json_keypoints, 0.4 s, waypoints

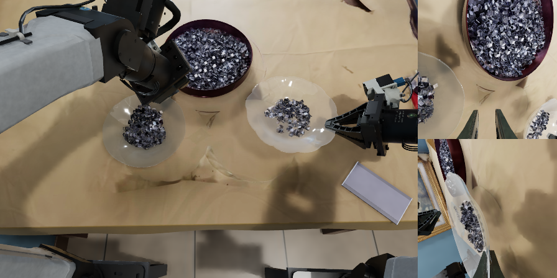R 295 -215 74, 30 76 -58, -26 -52 -81, 4. L 359 83 108, 37 -29 -88, 43 -79 44, 21. Camera 50 7 548, 40 3 -91, 3 -100 -2
{"right": {"points": [259.2, -305.8, 143.3, 297.8, -208.3, 83.8, 291.6, -220.9, 64.1]}, "left": {"points": [315.1, 118.0, 214.1, 367.8, 67.2, 116.9, 350.5, 99.5, 99.1]}}

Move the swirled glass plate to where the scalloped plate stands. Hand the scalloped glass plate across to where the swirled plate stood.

{"right": {"points": [257.0, -327.5, 112.3, 294.8, -228.8, 54.7, 290.5, -238.9, 38.0]}, "left": {"points": [362.6, 72.7, 200.3, 414.7, 54.9, 91.8, 393.2, 87.1, 83.4]}}
